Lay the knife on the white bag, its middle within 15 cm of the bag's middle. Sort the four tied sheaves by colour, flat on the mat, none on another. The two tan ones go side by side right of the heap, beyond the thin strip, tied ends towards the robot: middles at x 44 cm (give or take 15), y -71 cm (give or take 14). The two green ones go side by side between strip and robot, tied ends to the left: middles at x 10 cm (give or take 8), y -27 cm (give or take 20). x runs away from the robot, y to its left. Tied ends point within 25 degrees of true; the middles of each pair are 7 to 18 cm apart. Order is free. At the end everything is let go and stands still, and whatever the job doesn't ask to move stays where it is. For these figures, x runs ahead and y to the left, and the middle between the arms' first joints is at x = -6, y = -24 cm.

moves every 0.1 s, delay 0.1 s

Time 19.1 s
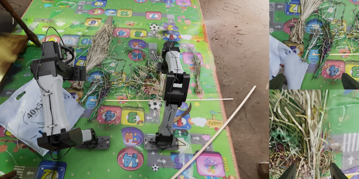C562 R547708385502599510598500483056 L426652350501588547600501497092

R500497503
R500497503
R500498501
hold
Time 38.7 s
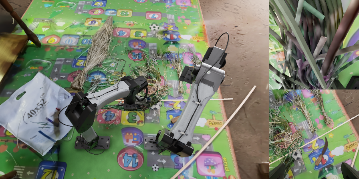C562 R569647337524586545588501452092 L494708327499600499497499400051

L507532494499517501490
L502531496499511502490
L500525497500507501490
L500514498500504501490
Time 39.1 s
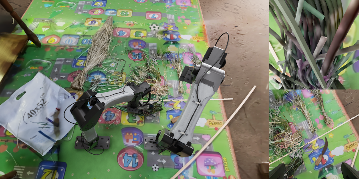C562 R569647337524586545588501452092 L496719325499600499483499401051

L499511499
L500511501
L499512500
L498511500
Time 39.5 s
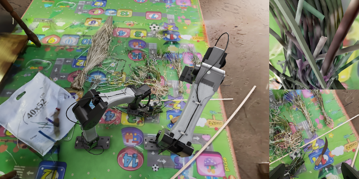C562 R569647337524586545588501452092 L496723325499600499481499402051

L499509500
L499509501
L499509501
L499509500
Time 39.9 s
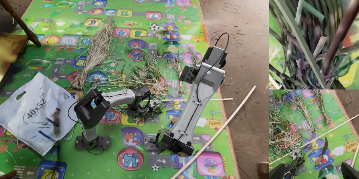C562 R569647337524586545588501452092 L496726325499600499481499402051

L499505500
L499503500
hold
hold
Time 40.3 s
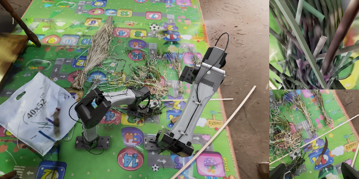C562 R569647337524586545588501452092 L496727325498600499481499402051

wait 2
L501501500499500500526
L501501500499500500526
L501501500499500500521
L501498500
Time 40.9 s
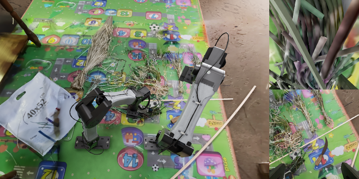C562 R569647337524586545588501452092 L495728325497600499481498402075

L502497501
L502497501
L502498501
L502498501
L501498501
L501498501
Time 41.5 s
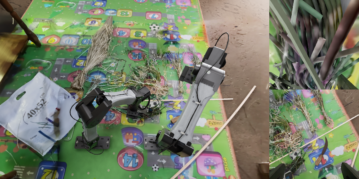C562 R569647337524586545588501452092 L496727325497600498481498402075

L501498501
L501498501
L501498501
L501498501
L501498501
L501498501
L501498501
L502498501
L502498501
L502498502
L501498502
L501498501
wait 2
L503487503
L506475505
L506464505
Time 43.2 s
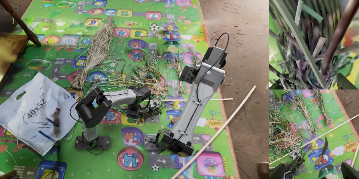C562 R569647337524586545588501452092 L496724325496600497481497402075

L503459503502500497500
L495458503502496497500
L490459505502493498500
L481466509501488499500
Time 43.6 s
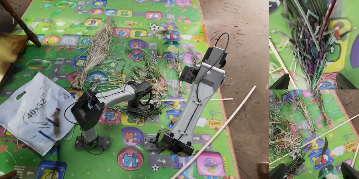C562 R569647337524586545588501452092 L495710325497600498482498402075

L474472514502484499500
L467479516501481499495
L465483517501480499495
L463488517501480499495
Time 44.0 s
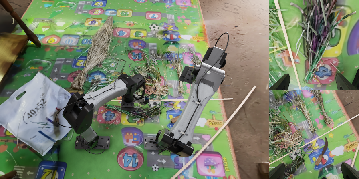C562 R569647337524586545588501452092 L486702330499600499499499400071

L462492516500480500500
L460497514500481501500
L459501513499481501500
L457503511498481501495
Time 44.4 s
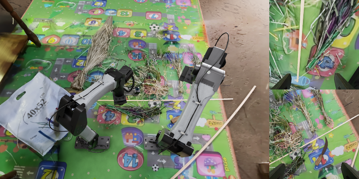C562 R569647337524586545588501452092 L474698338501600501519501402069

L456506510497481502495
L456508507496482502500
L457509507496482502500
L457509506496482502500
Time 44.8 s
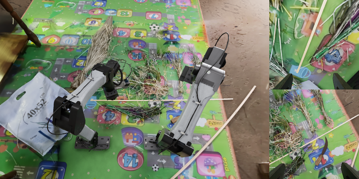C562 R569647337524586545588501452092 L460697345501600502540502408065

L457509507496483501500
L458509508496483501494
L459509510496483501494
L461509512496484501495
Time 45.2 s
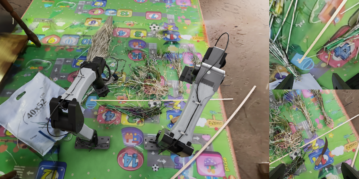C562 R569647337524586545588501452092 L446698348500600502558501418060

L461508515497484500500
L461507516497483500500
L461508516497483500500
L462512515497483500500
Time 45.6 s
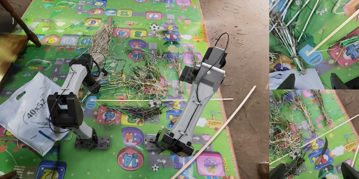C562 R569647337524586545588501452092 L435698354500600501571501429058

L462515514497483500500
L475514508497487500500
L480519508497489500494
L483522509498490500494
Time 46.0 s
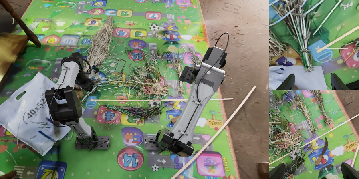C562 R569647337524586545588501452092 L424701357500600500580500441055

L481524509498490500500
L487519504498492500500
L492519501498494500500
L495521499497496500500
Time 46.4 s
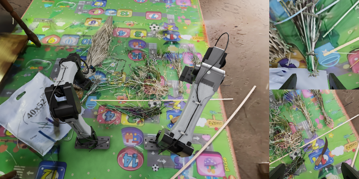C562 R569647337524586545588501452092 L420705361500600502584501446052

L496525495496496499500
L497527492494496499500
L498527489493496499500
L499527489493496499500
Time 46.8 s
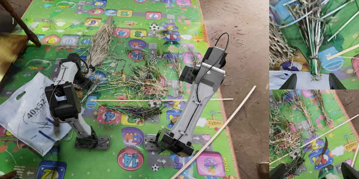C562 R569647337524586545588501452092 L419707362499600503584502446052

L499527489494497499500
L498527489494497499500
L498524489494497499500
L499521488493497499500
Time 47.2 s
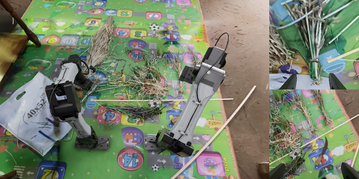C562 R569647337524586545588501452092 L419710363499600503585502447052

L499518488494497499500
L499518489494497499500
L499518489494497499500
L499518489494497499500
L499514491495497499500
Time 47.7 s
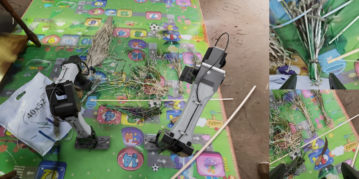C562 R569647337524586545588501452092 L419713361500600500585500448052

L499508495497498500500
L499503498
hold
hold
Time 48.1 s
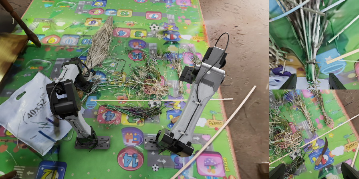C562 R569647337524586545588501452092 L419714360500600498586499449052

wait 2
L496510500
L494518500500499500500
L493522497
L496515496
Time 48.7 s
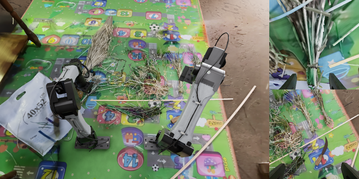C562 R569647337524586545588501452092 L417719360500600499587499451052

L499511498
L500510500
L500511500
L501510499
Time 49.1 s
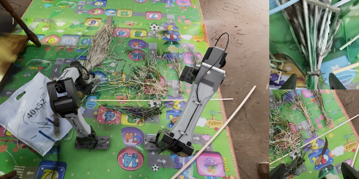C562 R569647337524586545588501452092 L417723360500600498587499451052

L500508499
L500508499
L500508499
L501507499
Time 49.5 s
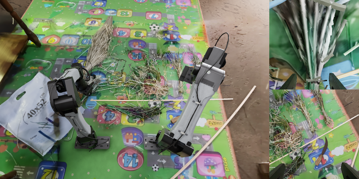C562 R569647337524586545588501452092 L417726360500600498587499451052

L500504499
hold
hold
hold
